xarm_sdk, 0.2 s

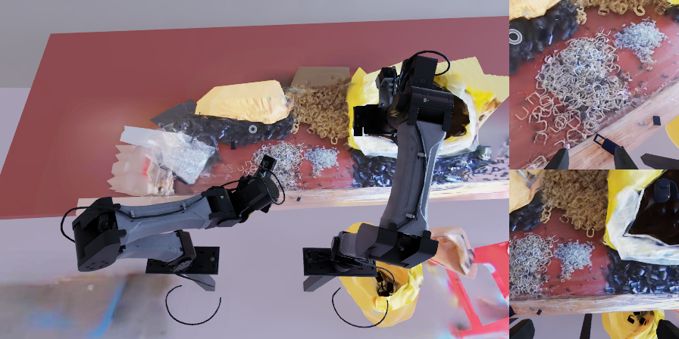R 276 -274 306, 48 -1 -88, 0 -100 1, 92. L 192 -9 126, 68 -35 -65, -47 -88 -1, 37. Camera -179 13 939, 46 1 -89, 1 -100 0
right.set_servo_cartesian([275.9, -274.0, 305.8, 179.2, -28.9, 0.6])
right.set_gripper_position(850)
left.set_servo_cartesian([191.7, -9.1, 126.1, -179.3, -49.7, -28.7])
left.set_gripper_position(338)

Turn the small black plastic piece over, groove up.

left.set_servo_cartesian([192.9, -48.9, 116.5, -181.9, -58.0, -27.0])
left.set_gripper_position(329)
